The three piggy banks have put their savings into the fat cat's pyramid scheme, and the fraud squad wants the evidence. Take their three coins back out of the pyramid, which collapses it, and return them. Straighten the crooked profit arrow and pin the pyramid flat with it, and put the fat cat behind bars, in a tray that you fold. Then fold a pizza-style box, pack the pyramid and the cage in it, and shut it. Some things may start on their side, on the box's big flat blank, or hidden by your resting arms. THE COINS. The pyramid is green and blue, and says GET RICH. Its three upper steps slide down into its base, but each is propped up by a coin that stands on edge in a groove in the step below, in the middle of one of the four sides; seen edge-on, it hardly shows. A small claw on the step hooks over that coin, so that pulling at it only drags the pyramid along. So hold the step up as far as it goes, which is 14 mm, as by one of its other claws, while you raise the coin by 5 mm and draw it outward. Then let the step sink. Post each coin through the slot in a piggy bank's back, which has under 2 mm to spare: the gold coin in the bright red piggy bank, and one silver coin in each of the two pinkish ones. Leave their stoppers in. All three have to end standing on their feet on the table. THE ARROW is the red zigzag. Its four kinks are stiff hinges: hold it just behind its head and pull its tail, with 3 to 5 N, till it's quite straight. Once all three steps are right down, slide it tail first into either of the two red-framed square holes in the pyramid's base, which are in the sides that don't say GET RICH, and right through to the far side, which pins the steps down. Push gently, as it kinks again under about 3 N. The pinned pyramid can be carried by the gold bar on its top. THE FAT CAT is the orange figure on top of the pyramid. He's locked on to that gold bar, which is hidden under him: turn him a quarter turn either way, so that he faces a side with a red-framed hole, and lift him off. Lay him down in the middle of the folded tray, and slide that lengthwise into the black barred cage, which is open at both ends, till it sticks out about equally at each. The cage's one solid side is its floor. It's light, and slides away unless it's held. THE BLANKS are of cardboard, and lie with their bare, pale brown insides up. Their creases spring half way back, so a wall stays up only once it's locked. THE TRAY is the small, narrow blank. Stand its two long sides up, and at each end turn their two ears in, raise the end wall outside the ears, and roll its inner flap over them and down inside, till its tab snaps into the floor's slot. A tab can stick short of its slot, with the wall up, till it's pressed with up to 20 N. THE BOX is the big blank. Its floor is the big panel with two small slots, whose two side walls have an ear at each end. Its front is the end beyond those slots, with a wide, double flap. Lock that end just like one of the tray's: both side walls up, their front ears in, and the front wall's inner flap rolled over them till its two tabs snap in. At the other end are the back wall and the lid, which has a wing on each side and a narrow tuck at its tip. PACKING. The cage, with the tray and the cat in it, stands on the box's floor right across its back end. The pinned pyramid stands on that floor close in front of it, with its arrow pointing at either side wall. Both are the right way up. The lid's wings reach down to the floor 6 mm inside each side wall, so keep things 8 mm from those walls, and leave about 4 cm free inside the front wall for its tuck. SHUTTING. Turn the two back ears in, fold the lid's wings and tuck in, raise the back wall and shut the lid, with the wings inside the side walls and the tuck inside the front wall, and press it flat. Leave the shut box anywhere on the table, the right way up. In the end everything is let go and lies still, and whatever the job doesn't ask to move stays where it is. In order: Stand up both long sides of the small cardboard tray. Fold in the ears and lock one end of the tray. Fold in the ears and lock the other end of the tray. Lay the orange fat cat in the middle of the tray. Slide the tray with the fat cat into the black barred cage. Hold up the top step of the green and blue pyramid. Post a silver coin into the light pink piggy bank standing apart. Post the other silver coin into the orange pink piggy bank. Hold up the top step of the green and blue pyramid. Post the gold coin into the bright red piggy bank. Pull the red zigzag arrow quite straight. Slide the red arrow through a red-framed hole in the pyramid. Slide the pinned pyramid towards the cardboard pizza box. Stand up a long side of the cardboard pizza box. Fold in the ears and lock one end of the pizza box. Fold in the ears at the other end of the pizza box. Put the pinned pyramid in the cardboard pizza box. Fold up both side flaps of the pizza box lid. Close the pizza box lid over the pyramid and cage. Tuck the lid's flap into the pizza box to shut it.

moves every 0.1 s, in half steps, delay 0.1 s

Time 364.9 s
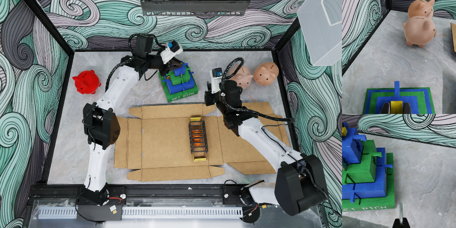C569 R541683354477557579597503526002 L509678379584546527531499405012

R573492512470500491499
R576490517471500489499
R573504509467498490499
R575510505465498491499
